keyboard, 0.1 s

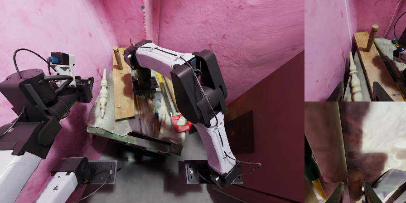R -21 544 270, 6 98 -18, 96 -1 28, 31. L -232 369 247, 8 48 87, 100 0 -8, 44. Camera 561, 1 91 40, 100 -1 0

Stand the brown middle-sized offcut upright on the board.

-
